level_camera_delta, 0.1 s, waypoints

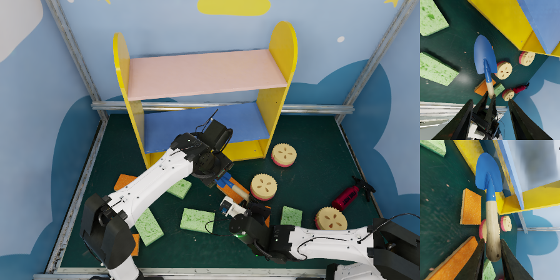R 147 775 358, -3 42 91, 42 -82 40, 24. L 48 687 409, 36 90 25, 68 -43 59, 56. Camera 895, 2 78 62, 100 -2 0

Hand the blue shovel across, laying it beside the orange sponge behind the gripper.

R485466510511503513476 L506500501499501499499
